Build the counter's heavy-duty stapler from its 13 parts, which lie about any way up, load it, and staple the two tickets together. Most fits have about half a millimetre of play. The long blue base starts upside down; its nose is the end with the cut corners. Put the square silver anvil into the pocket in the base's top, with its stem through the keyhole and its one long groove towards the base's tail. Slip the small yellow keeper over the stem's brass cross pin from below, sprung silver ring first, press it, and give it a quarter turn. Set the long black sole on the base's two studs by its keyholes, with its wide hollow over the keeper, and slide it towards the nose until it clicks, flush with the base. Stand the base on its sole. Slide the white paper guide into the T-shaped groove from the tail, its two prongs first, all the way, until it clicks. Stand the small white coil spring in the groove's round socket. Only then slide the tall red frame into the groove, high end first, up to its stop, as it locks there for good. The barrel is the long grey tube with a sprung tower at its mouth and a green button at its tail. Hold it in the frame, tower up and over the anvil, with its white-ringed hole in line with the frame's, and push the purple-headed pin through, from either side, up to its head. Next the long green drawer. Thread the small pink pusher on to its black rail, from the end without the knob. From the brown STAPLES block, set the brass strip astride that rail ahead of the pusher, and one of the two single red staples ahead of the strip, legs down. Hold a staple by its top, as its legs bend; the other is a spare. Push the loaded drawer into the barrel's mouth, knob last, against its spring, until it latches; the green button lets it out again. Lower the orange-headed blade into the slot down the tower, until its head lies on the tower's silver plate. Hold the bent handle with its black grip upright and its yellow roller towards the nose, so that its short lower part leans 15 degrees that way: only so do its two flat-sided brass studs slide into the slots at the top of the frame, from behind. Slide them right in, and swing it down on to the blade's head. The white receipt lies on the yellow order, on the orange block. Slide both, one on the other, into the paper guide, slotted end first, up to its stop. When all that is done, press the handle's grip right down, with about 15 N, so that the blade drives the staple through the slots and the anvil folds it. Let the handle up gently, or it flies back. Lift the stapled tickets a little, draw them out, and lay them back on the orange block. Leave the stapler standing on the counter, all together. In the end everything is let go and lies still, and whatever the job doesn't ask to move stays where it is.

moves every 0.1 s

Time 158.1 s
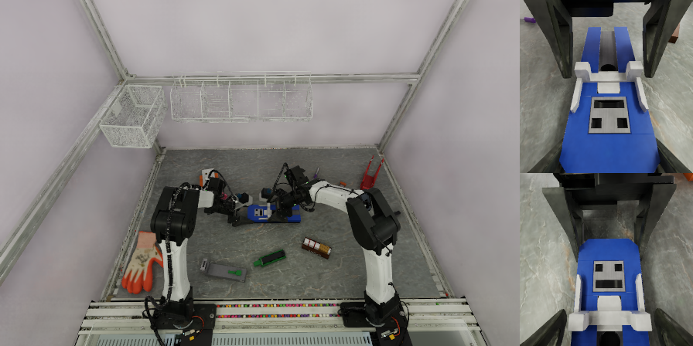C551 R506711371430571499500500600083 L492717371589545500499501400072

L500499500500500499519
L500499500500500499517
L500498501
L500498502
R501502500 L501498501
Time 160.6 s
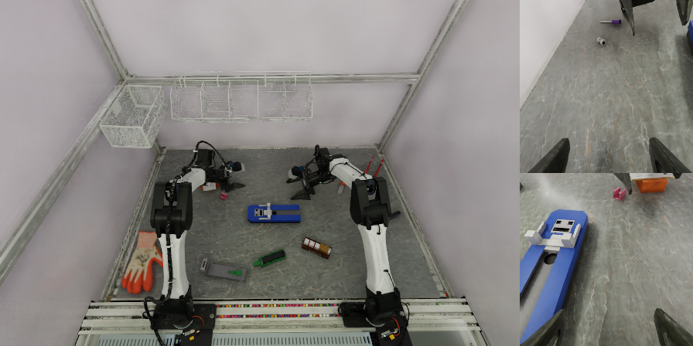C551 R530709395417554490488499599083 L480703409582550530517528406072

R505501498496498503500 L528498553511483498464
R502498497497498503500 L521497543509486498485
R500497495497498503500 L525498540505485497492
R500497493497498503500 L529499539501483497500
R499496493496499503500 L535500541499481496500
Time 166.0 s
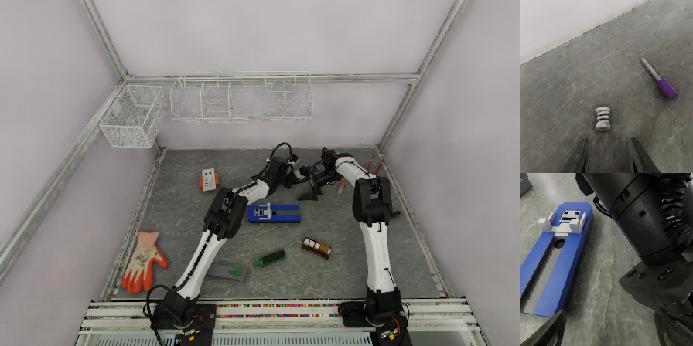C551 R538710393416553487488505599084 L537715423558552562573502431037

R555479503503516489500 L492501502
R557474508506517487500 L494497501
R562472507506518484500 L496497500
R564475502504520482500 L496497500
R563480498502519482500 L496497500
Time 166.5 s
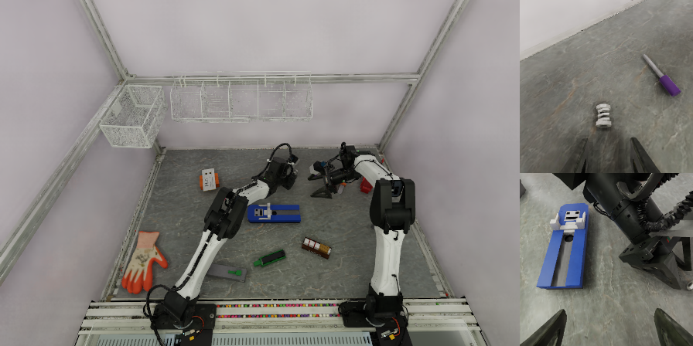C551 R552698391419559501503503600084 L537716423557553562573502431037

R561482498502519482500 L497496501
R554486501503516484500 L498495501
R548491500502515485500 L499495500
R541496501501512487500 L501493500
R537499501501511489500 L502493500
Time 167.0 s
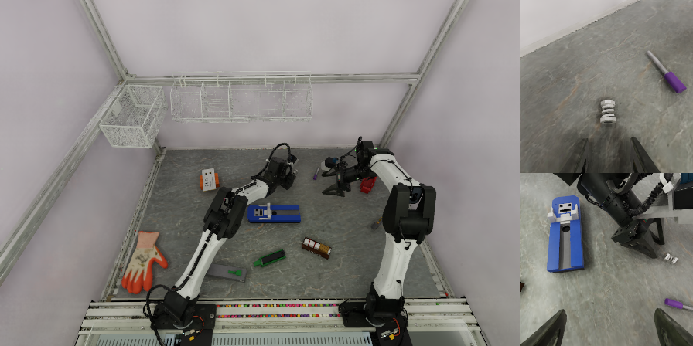C551 R562691390425565511514499599084 L536716423557555562573501432037

R532501503501509490500 L502493500
R529502502500509491500 L502494500
R527502503501508491500 L502494500
R527502503501508491500 L502494500
R526502503501507492500 L502494500
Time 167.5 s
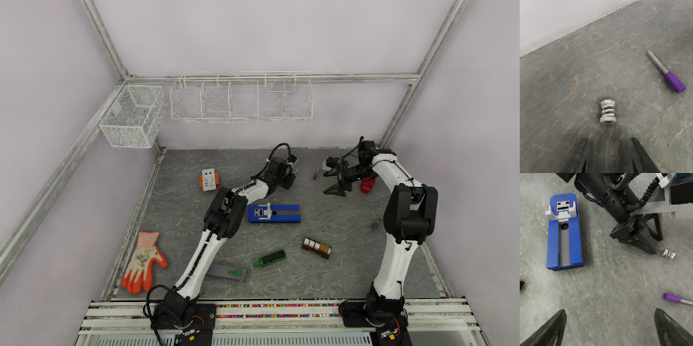C551 R563691390426567512516500599084 L536716423557555562573501432037

R526502503501507492500 L502494500
R523502503501506493500 L501494500
R515503502501504494500 L501494500
R507504501500502496500 L501495500
R502504501 L501495500
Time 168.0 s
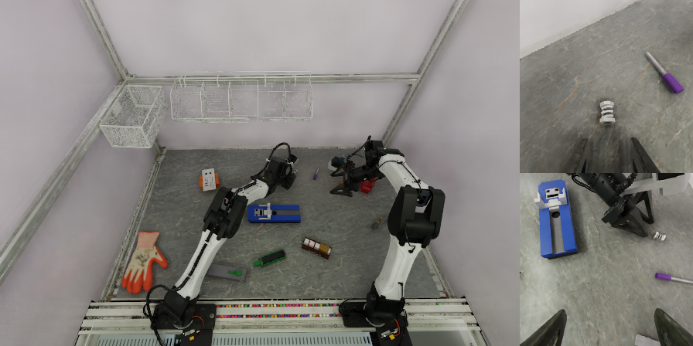C551 R570691390431571517522499597084 L536716423557554562573501432037

R501502501 L501497500
hold
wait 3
L501503502499499500500
L502505504
L503506505499498500500
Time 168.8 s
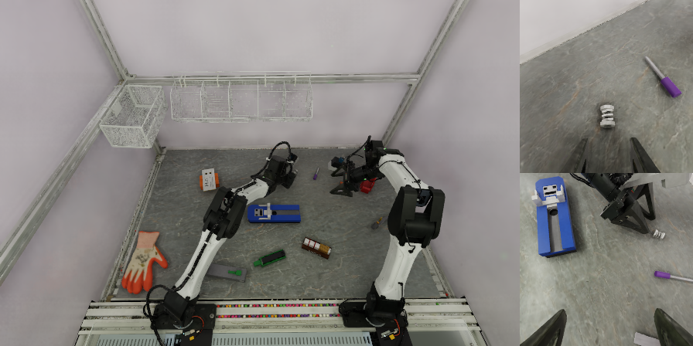C551 R570691390433572517523498597084 L536714424557554562573501432037

L504509506
L504517505498497501500
L502524503497497502500
L499531502495497502500
L497536500494497503500
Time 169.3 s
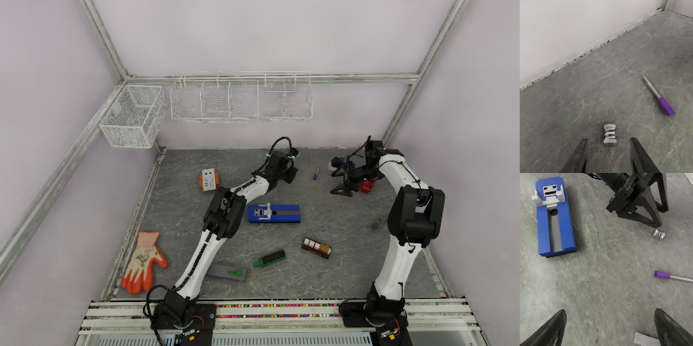C551 R570691390433572517523498597084 L538707427559549565573502432037

L497538499494497503500
L497538499494497503500
L497538499494497503500
L497535499495497503500
L498525499496498503500
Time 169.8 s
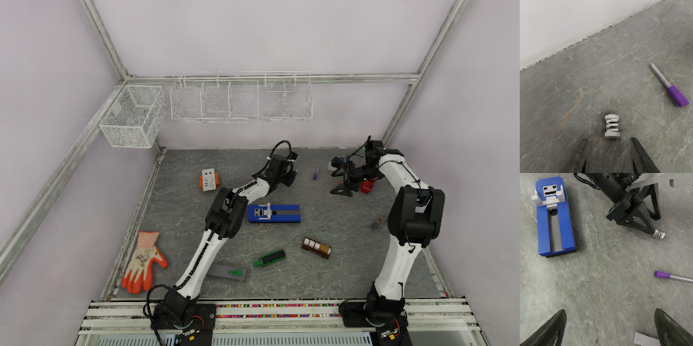C551 R570691390433572517523498597084 L537714426557552564574501433037

L499510499
L501498500
L503492501
L503493501
L502495500
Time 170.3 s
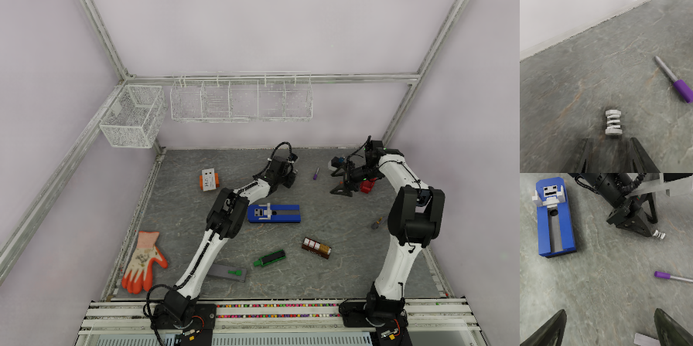C551 R570691390432572517523498597084 L537717426555554564575501434037

L500498499
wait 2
L502502500
L504504501499501500500
L506506501
L506507501499502500500
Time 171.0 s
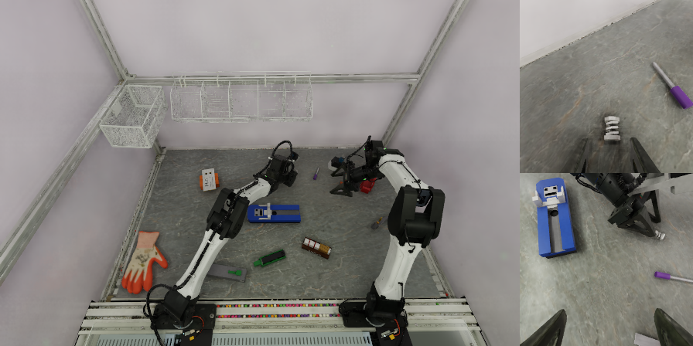C551 R570691390432571517523498597084 L538715427556553564575501434037

L506513502
L505516503498501501500
L505516503
L503514500
L502512499
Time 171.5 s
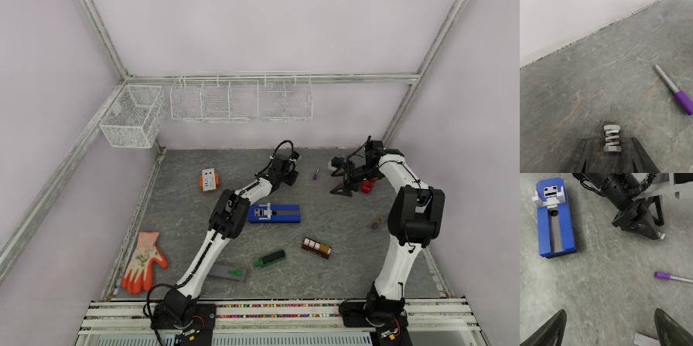C551 R570691390432571517523498597084 L539716429556553564575501434037

L501510498
L501509499
L502509499
L501509499
L501509498
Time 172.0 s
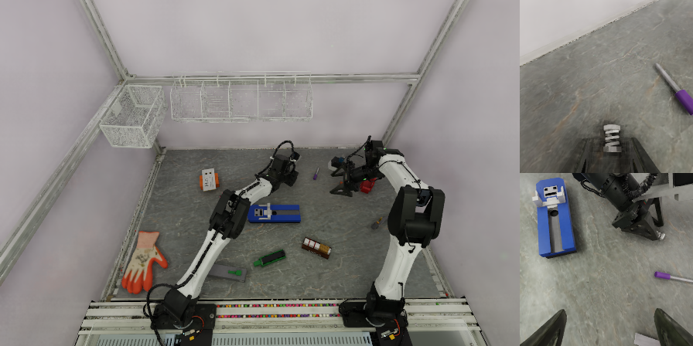C551 R570691390432571517523498597084 L539717429556553564575501434037

L501507498
L501503498
L501501499
hold
hold
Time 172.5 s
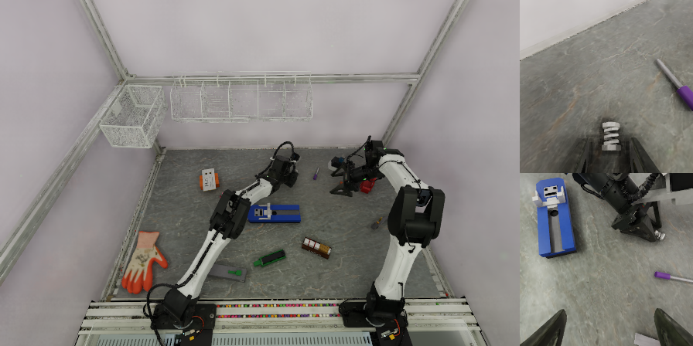C551 R570691390432571517523498597084 L539719429555554563575501434037

L501500499500500499476
L501500500500500500476
L500500500500500500486
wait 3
L498492499500500502500
L496485499500500503500
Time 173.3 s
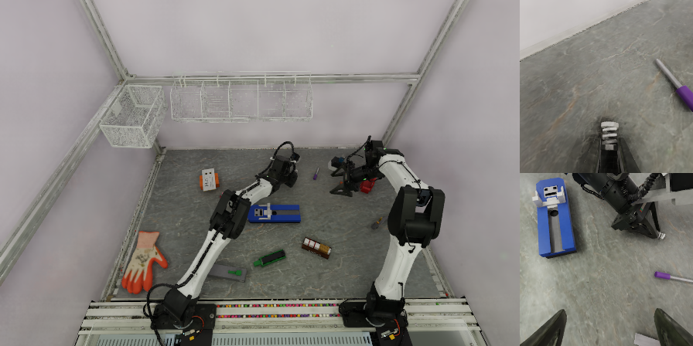C551 R570691390432571517523498597084 L539719428556554563575501433016

L492478493500502511500
L490471488500504519500
L487466482500506525500
L486461477501508528500
L484457474502509529500
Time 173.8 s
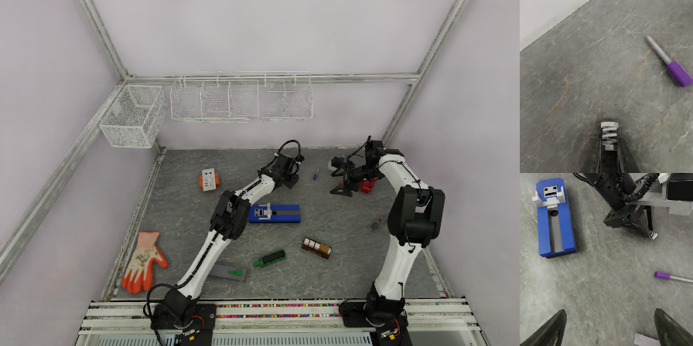C551 R570691390432571517523498597084 L538718423547568556567514427015

L483452474504510528500
L482451474504511528500
L481452474504511527500
L479455473504512527500
L478460470503512528500
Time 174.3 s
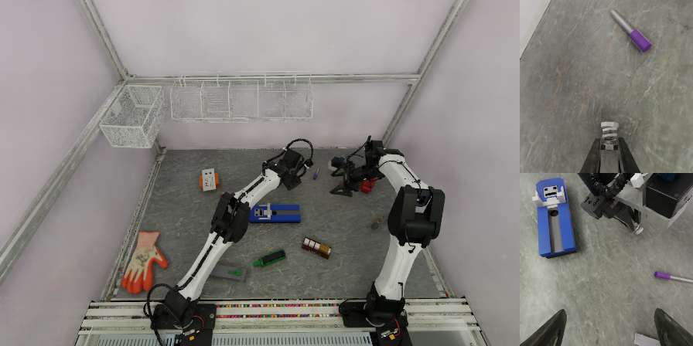C551 R570691390432571517523498597084 L536710413532580550547532418015

L477462468502513528500
L477461468502513527500
L476463468502514526500
L475463468502514526500
L475464469502515526500
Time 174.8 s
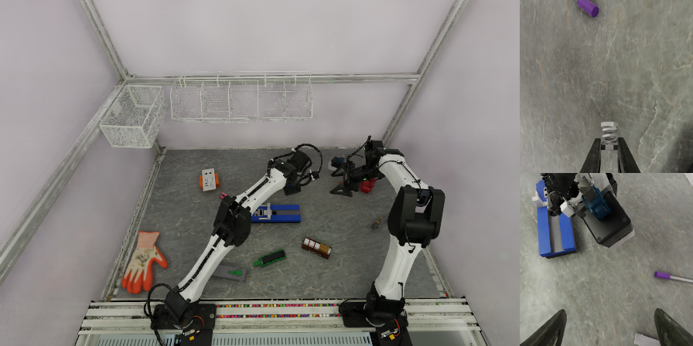C551 R570691390432571517523498597084 L532707400516589543519540410015

L475465469501515526500
L475467469501516525500
L475469469500516525500
L473472469500516526500
L472475470499516526500
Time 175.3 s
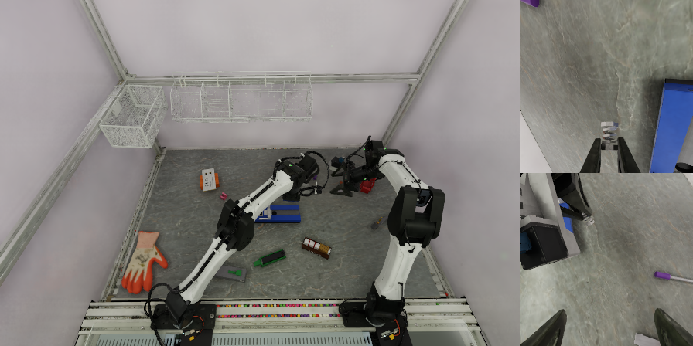C551 R570691390432571517523498597084 L529705389500592539488539409015

L472476471499517526500
L472475472499517525500
L472477473498517525500
L471480473497517526500
L470484475497517527500
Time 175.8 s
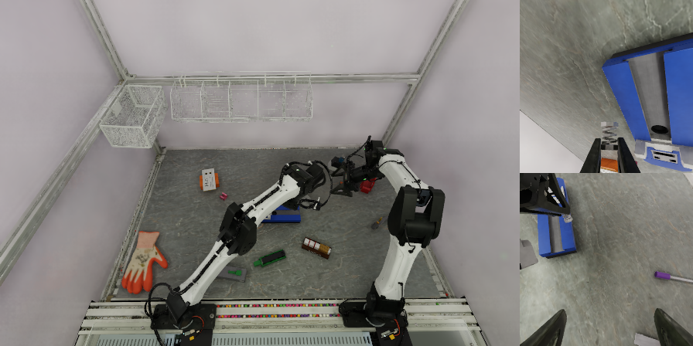C551 R570691390432571517523498597084 L526704380486592537459529413015

L470486476496518527500
L470489478496518527500
L470488479495518527500
L472489482495518526500
L473490484495518525500
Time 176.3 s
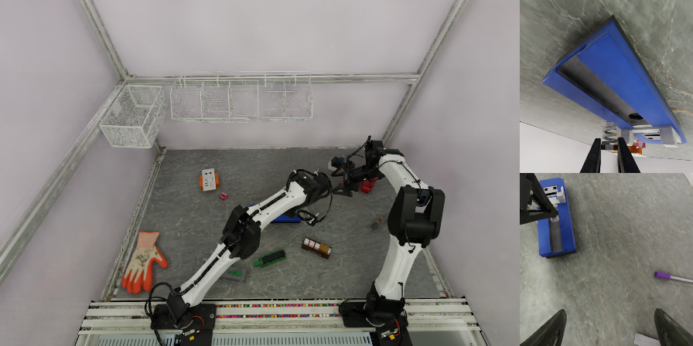C551 R570691390432571517523498597084 L523706373472589537436512424015

L475491488496514521500
L476494493498508515500
L478492498500504510500
L479493501501502507500
L481488502502501505500
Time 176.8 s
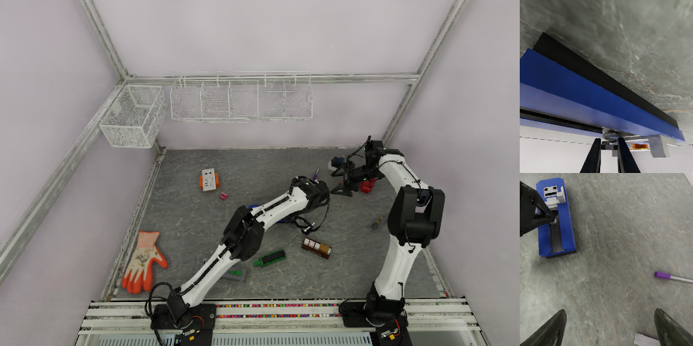C551 R570691390432571517523498597084 L520711370465587536429501430015

L482484502503500504500
L481487500502500504500
L480488499501500505500
L481488499501500505500
L481487500500500505500
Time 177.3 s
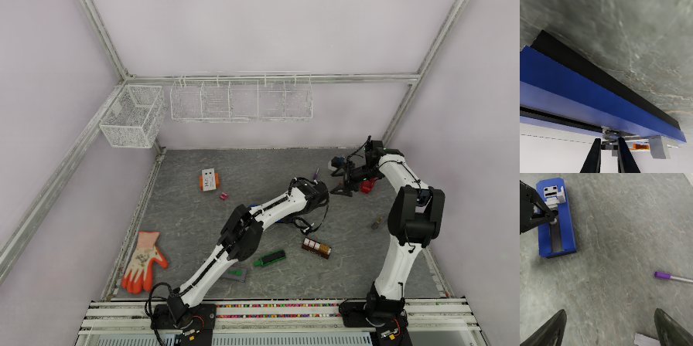C551 R570691390432571517523498597084 L520711370467586538428503430015

L481487500500499506500
L481487500500499506500
L481487500500499506500
L481487500500499506500
L483488499500499505500
L487488498500500504500
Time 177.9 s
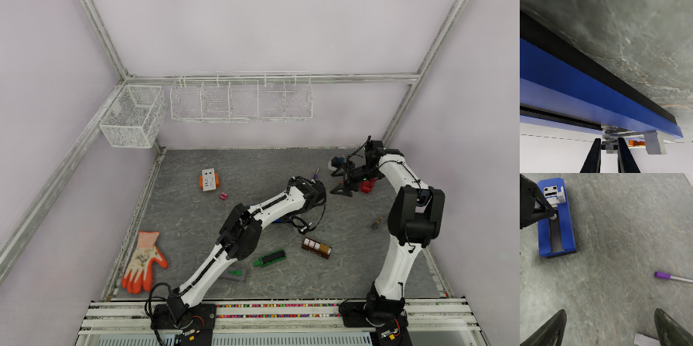C551 R570691390432571517523498597084 L517711371464586537429501430015

L493490498
L498493499
hold
L500503499
L501503500
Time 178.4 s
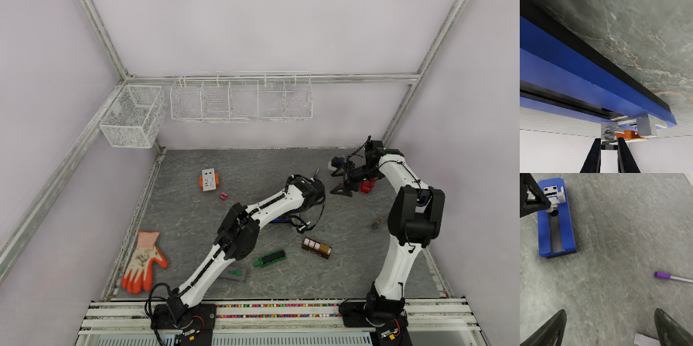C551 R570691390432571517523498597084 L515708370462585538429499430015

L501503500
L502502500
L502502500
L502502500
L502501501
L502501501
L502501500
hold
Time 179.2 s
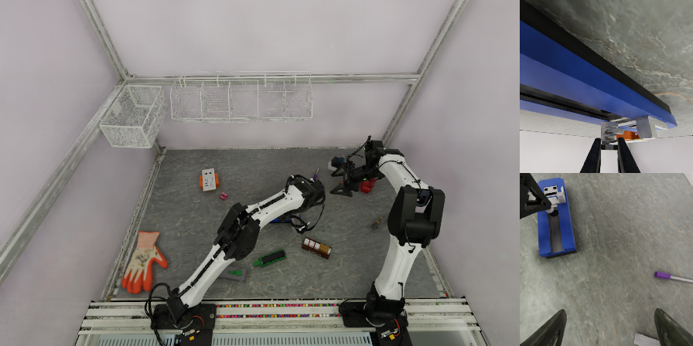C551 R570691390432571517523498597084 L515708370462585538429499430015

hold
hold
hold
L500502501502499500500
L499504503503498499500
L499504502504498500500
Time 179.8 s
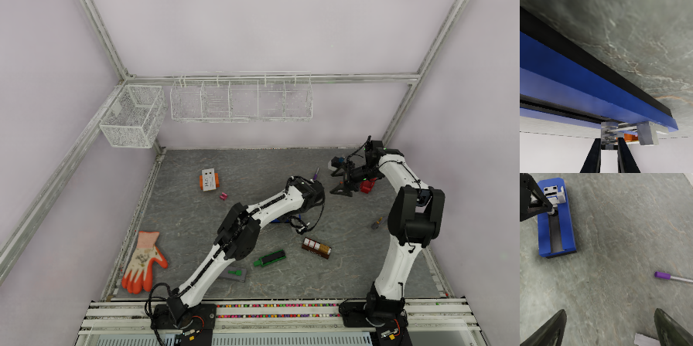C551 R570691390432571517523498597084 L514710370462584538429499430015

L501502502505499499500
L500500502505499499500
L498499502504498500500
L500497502504498499500
L500497501503498499500
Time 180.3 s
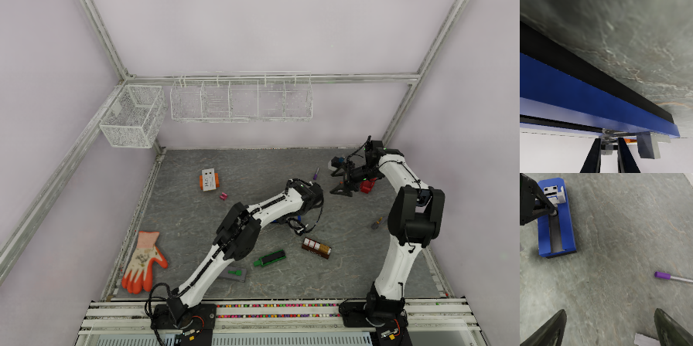C551 R570691390432571517523498597084 L513711371461583539429500430015

L500497501
L500497500
L500497500
L500497500
L501497500
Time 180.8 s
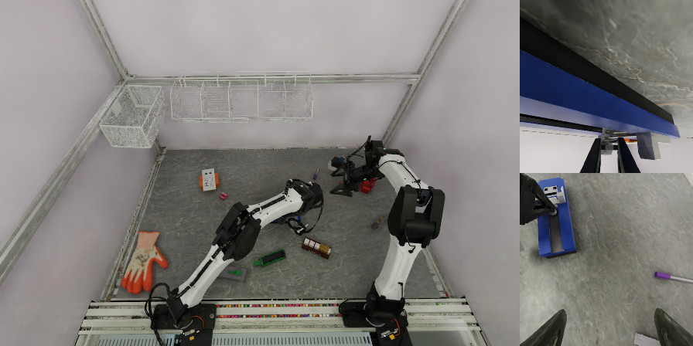C551 R570691390432571517523498597084 L513711371461583540430501429015

L501497500
L501497500
L501497500
L501497500
L501497500
L500498500
L500498500
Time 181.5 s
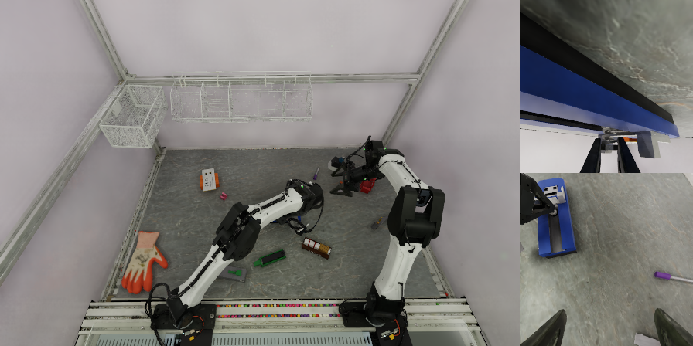C551 R570691390432571517523498597084 L513711371461583541430502428015

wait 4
L499502502
L498504503
L498506503
L498508503
L498508502
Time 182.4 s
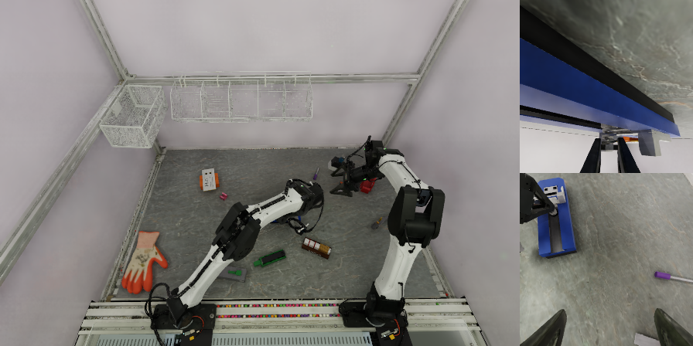C551 R570691390432571517523498597084 L514711371462583541430503428015

L497507502
L498505502
L498504502
L498504502
L498504502
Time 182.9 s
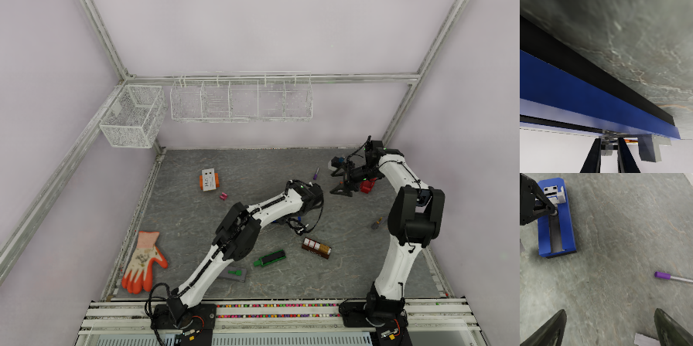C551 R570691390432571517523498597084 L514712371461583541430503428015

L498503502
L499502501
hold
hold
L500501500499500501519
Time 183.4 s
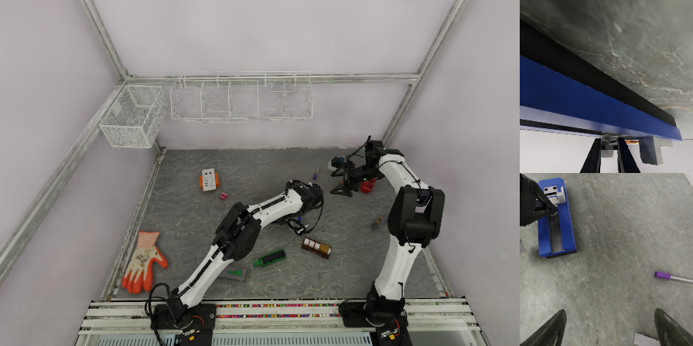C551 R570691390432571517523498597084 L514712371462583541430503429015

L500501500499500501519
L499501500499500501512
hold
hold
hold
